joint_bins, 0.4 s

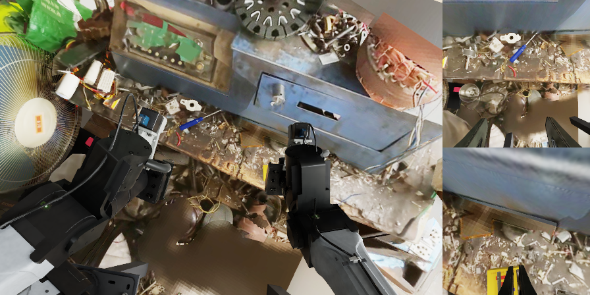R joints 18 82 30 0 5 11, 319 -138 46, 62 12 -78, 12 -99 -6, 8. L joints -29 62 42 -36 -9 -13, 259 118 138, 57 -13 -81, -23 -97 0, 63. Camera 135 -30 708, 28 5 -96, 16 -99 0

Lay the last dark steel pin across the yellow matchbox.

86 124 132 108 73 41 22 128 128 128 128 128 128 176
